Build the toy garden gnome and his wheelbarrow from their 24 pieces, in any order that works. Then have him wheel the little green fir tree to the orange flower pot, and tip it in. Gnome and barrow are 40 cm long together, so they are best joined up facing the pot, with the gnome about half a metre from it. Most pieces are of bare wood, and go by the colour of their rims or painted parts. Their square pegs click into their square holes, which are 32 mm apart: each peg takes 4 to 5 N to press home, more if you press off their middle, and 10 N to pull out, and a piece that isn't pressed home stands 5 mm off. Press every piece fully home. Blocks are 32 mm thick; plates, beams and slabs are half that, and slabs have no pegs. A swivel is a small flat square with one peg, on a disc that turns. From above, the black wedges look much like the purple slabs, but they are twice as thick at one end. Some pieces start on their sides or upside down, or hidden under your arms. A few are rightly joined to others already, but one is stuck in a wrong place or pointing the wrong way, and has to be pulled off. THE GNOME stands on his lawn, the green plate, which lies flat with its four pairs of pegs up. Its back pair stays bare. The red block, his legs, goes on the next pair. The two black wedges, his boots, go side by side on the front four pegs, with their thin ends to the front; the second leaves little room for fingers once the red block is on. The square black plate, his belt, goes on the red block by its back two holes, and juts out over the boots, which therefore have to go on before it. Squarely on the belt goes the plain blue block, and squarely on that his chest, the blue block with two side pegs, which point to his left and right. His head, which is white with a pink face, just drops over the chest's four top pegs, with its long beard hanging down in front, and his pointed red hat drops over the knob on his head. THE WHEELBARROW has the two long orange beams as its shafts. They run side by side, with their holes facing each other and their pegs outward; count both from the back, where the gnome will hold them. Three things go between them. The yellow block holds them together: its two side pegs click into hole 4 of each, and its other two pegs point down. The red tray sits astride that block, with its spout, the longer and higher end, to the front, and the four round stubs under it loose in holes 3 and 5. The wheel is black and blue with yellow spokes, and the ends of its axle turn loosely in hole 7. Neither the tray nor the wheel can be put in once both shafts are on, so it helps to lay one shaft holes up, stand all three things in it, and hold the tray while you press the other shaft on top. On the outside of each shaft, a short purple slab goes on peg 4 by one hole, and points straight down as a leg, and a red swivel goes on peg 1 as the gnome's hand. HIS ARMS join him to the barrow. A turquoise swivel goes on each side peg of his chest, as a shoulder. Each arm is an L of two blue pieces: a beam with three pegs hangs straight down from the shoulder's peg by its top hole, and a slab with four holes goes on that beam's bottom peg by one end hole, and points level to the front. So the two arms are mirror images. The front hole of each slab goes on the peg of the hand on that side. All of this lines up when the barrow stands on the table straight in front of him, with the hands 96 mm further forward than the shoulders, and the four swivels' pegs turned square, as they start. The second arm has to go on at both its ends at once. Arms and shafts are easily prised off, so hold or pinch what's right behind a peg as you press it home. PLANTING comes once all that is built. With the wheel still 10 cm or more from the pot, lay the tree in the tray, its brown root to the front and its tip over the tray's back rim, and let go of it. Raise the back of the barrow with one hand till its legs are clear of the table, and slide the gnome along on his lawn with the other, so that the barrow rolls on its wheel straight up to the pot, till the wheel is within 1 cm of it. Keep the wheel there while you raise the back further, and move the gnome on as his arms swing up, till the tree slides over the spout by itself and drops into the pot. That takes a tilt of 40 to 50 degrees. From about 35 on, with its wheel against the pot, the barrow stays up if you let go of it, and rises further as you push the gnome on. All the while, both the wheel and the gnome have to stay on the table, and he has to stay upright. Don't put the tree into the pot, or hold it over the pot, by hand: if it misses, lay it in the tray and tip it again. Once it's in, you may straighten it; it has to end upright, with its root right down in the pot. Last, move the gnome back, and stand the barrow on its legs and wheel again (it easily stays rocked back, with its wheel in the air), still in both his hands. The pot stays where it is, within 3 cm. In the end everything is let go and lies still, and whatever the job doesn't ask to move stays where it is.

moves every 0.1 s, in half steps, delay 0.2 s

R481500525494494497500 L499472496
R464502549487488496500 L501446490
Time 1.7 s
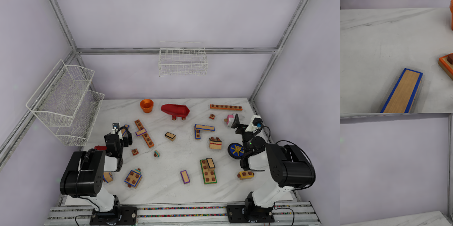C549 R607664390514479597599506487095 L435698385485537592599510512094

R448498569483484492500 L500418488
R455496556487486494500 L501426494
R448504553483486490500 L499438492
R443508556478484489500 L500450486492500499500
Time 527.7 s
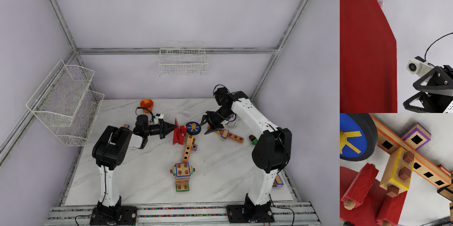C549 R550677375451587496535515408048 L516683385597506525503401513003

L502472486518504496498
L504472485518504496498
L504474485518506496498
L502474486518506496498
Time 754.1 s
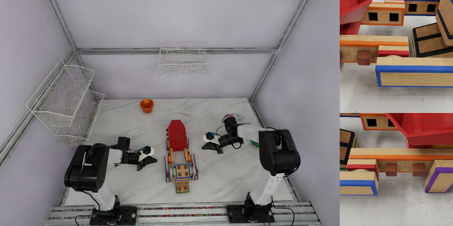C549 R551701363417556495492496600008 L489707345592539506506499400000

R552524542501510433505 L506478499505504493500
R556526545502512435500 L506478499505504493500
R561526549502514435500 L506478499505504493500
R565522550504516435500 L506478499505504493500
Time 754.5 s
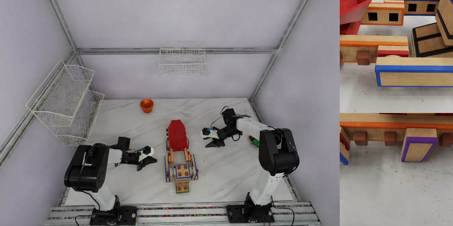C549 R556702371435576501492493599044 L489707345592539506506500400000

R565518552506518435500 L506478499503504494500
R567512554508518436500 L506478499503504494500
R570508556510520438500 L504480501503502494500
R572502555512522438500 L504482503505502495500
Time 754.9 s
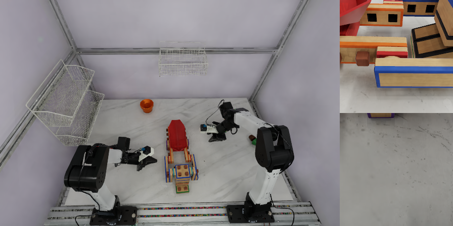C549 R563703381458591507496490599044 L490706344592539505506499400000

R572498557514522438500 L504482503505502495500
R570492558516522439500 L504482503505502495500
R570490560518522439500 L504482503505502495500
R570484558521524441500 L504482503505502495500
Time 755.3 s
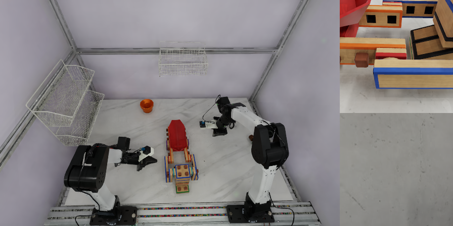C549 R571703390483597516500484599044 L490706344592538505506499400000

R570480558523524441500 L504484503505502495500
R568474556525526442500 L502486504
R566470556527526442500 L502490504
R564470556529526442500 L502494504
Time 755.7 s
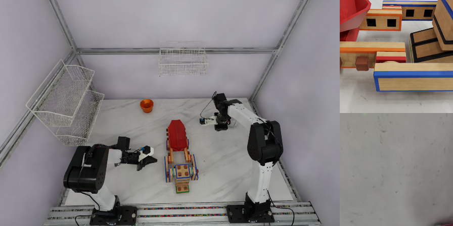C549 R579701399509597524504475597044 L490705344593537505505500400000

R559468555529526444500 L502494502
R546472543527520456500 L502494504
R539478537525518462500 L502494504
R535482536526516466500 L502494504
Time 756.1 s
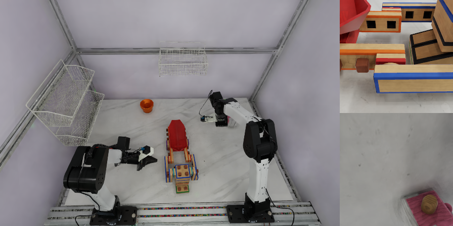C549 R587700405532589531505466594044 L490705344593537505505500400000

R531492534523514473500 L502494502
R526500531519512477500 L502494504
R524500527516510482500 L500496502
R523498523514510484500 L500496502
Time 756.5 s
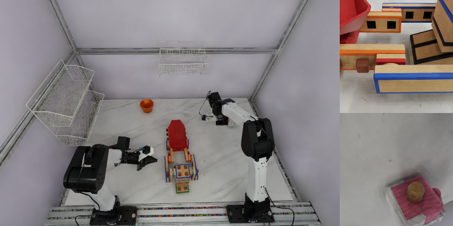C549 R591700409544583535505459591044 L490704344593537505505501400000

R523500521512508486500 L500496502
R523498521512508486500 L500496502
R521498522514508486500
R520496518512508486500
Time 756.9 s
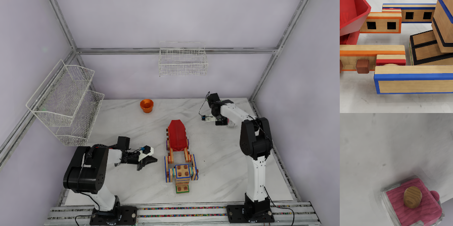C549 R592702411546581536505458590044 L490704344593536505505501400000

R520494514511508489500
R517492510511506489500
R517490510509506489500
R517492508509506489500
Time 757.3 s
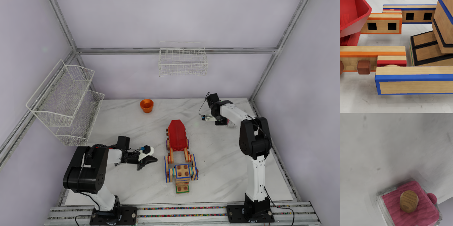C549 R592702412547580537505456590044 L490704345593536505505502400000

R517492506509506489500
R517492506509506489500
R517492506507506489500
R517492504507506489500
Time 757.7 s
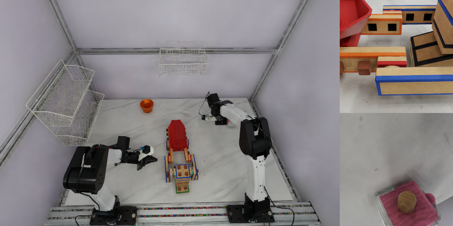C549 R592702413547580537505455589044 L490704345593536505505502400000

R519492504507506489500
R517492504507506489500
R517492504507506489500
R517492504507506489500
R517492504507506489500
R517492504507506489500
R515494504507506489500
R512496502505504491500
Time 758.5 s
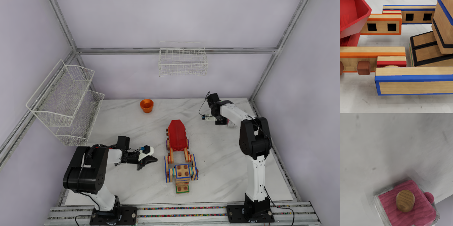C549 R592702413548579538505454589044 L490704345593536505505501400000

R508500499503504496500
R504502499
hold
hold
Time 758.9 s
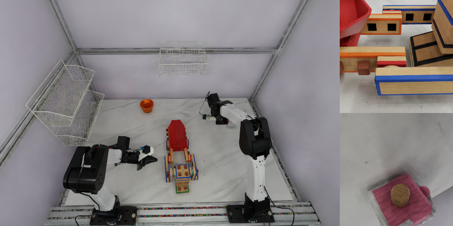C549 R594701413551577539505452588044 L490704345593536505505501400000

hold
R511518509
R518532518502502498500
R523540519
R521540520
R514530518
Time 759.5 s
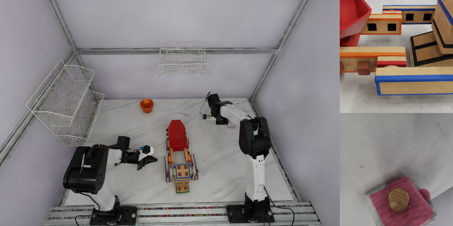C549 R595704415552576539506451587044 L490704345593536505505501400000

R508522517
R506516515
R504510512
R505510511
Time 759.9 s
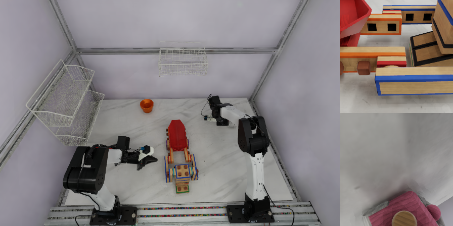C549 R598709417553576538507451587044 L490704345593536505505501400000

R505512511
R505514511
R505516511
R503510510
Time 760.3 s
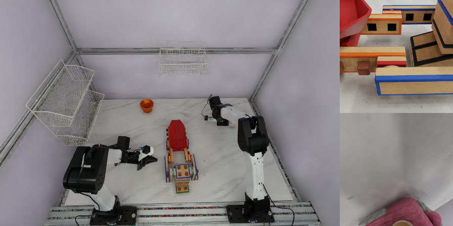C549 R599711418553576538507451587044 L490704345593536505505501400000

R501504510
R499500508
R499500506
R499500506
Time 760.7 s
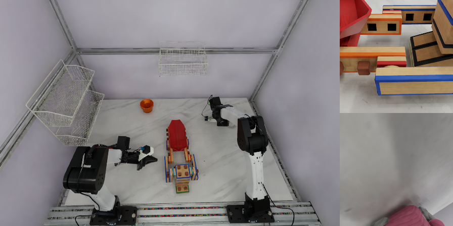C549 R600713419553575538507451587044 L490704345593536505505501400000

R499498506
R499500506
R499498506
R499498506
R499498506
R499498506
R499498506
R499498506
R499498506
R497498506
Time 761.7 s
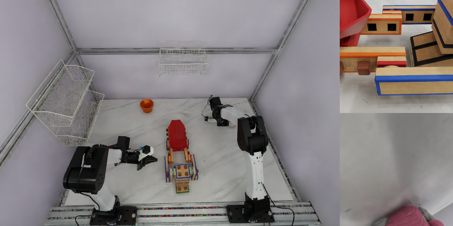C549 R600713419553576538506452587044 L490704345593536505505501400000

R497498504
R496498502
R496498502
R496498502
R496498502
R496498502
R496498502
R496498502
R496498502
R496498502
R496498502
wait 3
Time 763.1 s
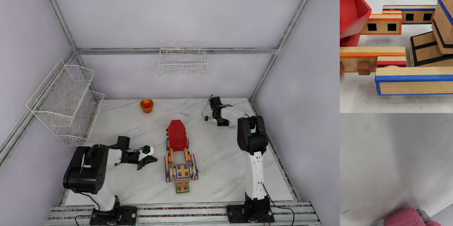C549 R600713419553576539505452587044 L490704345593536505505501400000

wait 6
R500500500502500500460
R500498500502500500460
R500500500502500500479
R502500498500500498482
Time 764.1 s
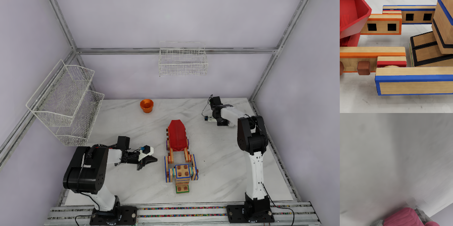C549 R600713419553576539505451587021 L490704345593536505505501400000

R502500498500500498482
R502500498500500498482
hold
hold
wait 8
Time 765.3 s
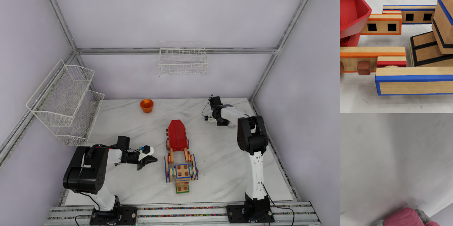C549 R600713420552576539506451587020 L490704345593536505505501400000

hold
hold
hold
hold
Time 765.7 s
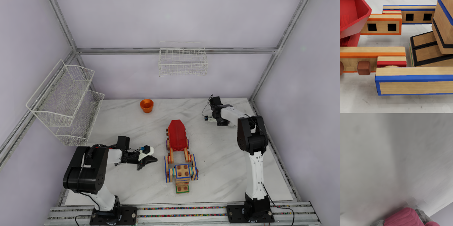C549 R600713420553575539505451587020 L490704345593536505505501400000

R500486498
R500470500
R490436499502500502490
R482402498505498505490
R449374496516498516490
R415350495528496527490
R419374498527496525490
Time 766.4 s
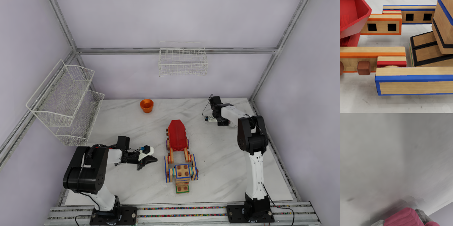C549 R600710418554576536505454589020 L490704345593536505505501400000

R404386490530496532490
R401402481529498537490
R387404464528498545490
R375396454529498551490
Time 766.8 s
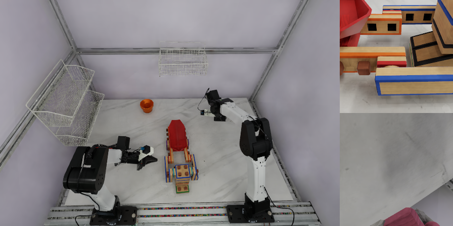C549 R588695417545576547507445583020 L490704345593536505505501400000

R383402453526498549490
R400414456522498548490
R416428458518500544490
R442448469513500535490
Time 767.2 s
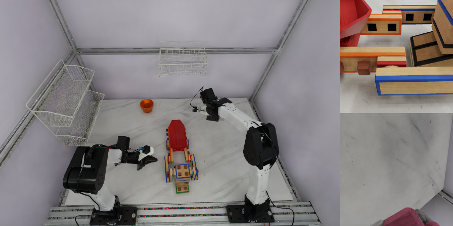C549 R571683410529577557515438577020 L490704345593536505505501400000

R439448465513500535490
R434442460513498537490
R421432454516496542490
R433432466515496536490
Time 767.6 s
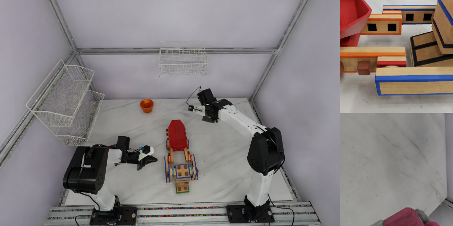C549 R563678404519578560523437575020 L490704345593536505505501400000

R435432464515496538490
R434436460513496541490
R427436447512496545490
R435436462513496541490
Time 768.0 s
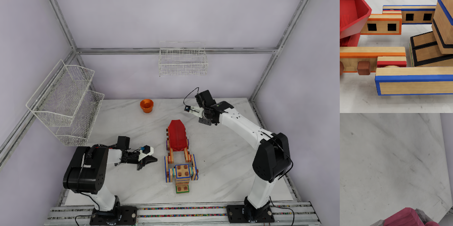C549 R555673398509578562529438573020 L490704345593536505505501400000

R434432460514496543490
R434434456512496545490
R426434443510494549490
R436438458510494543490
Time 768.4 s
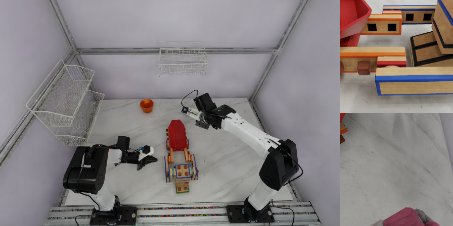C549 R547669390497577564535441573020 L490704345593536505505501400000

R438436456508494543490
R439438449508494545490
R431438434506492550490
R430434424505490554490
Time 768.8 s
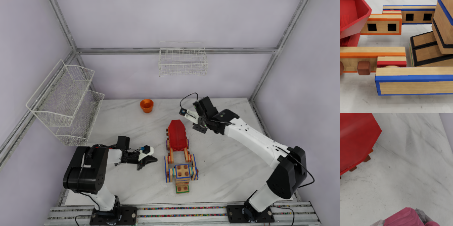C549 R541665382486576564541446573020 L490704345593536505505501400000

R430430426503490556490
R434432428501490556490
R436436424499488555490
R439440419495488555490
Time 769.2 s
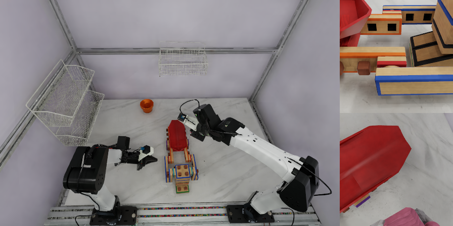C549 R533662369471573562546454576020 L490704345593536505505501400000

R441440421495488553490
R445442418493486555490
R449444416491486556490
R451446418491486554490
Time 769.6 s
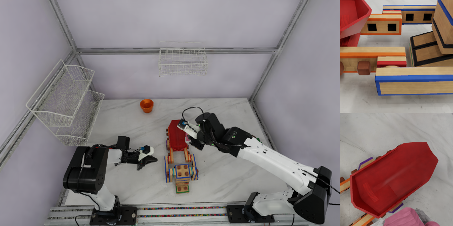C549 R528660357456569557549465580020 L490704345593536505505501400000

R453446415489484552490
R455446415487482552490
R461450418486482550490
R467450444491488541490
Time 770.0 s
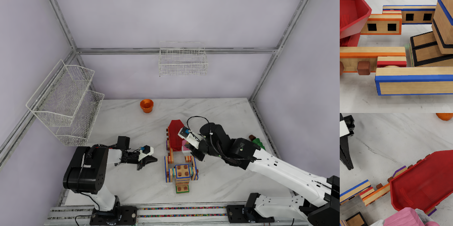C549 R524659344442565550549478585020 L490704345593536505505501400000

R468456452493488539490
R470462457495490537490
R472468455494488535490
R473462459494488533490
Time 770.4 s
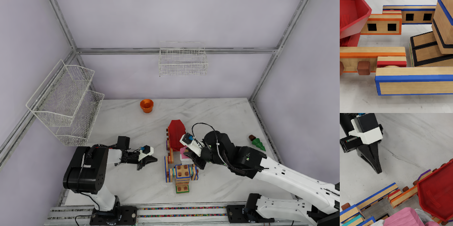C549 R522660335434561543547489588020 L490704345593536505505501400000

R472452471498490531490
R475454477500492528490
R477460479501492526490
R477466481501492526490
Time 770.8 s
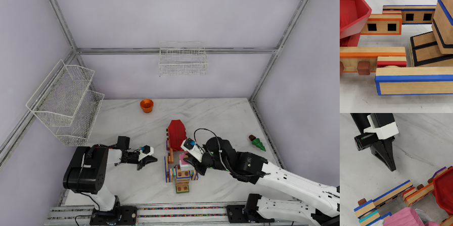C549 R522662330430559540545494589020 L490704345593536505505502400000

R478468483501492524490
R478466483501494524490
R476460483501494524490
R478454487503494524490
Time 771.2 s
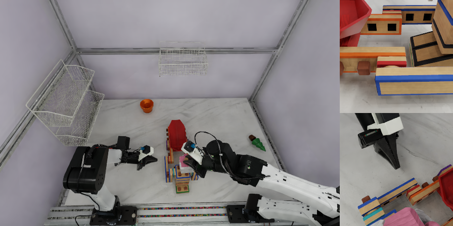C549 R522665329429559538545496589020 L490704345593536505505502400000

R479450493503494524490
R479450493503494524490
R481450492503494524490
R481452492503494522490
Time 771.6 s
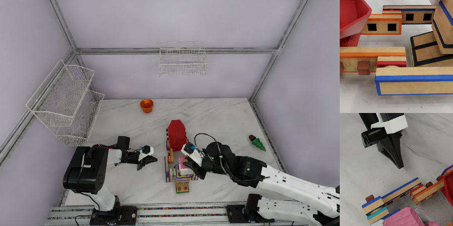C549 R522665328428558538544497590020 L490704345593536505505502400000

R481452492503494522490
R481452494503494522490
R481452492503494522490
R481452492503494522490
R481452492503494522490
R481452494503496522490
R481452494503496522490
R483458494502496518490
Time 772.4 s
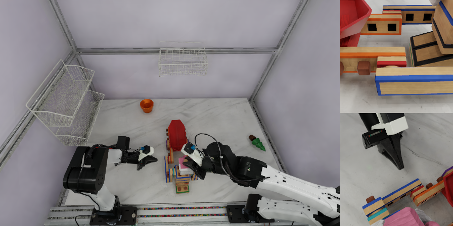C549 R521665328427557538544497590020 L490704345593536505505502400000

R485464494502496516490
R485466494502496514490
R485466494502494514490
R485466494502494514490
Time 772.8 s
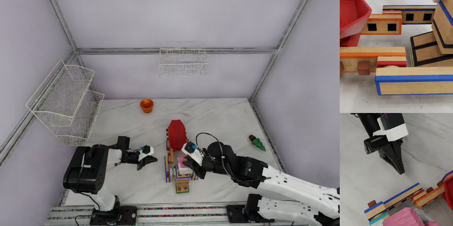C549 R521664328426555538544498590020 L490704345593536505505502400000

R485466494502494514490
R485466496502496514490
R485466496502496514490
R488468498504498512490
R490470497504498512490
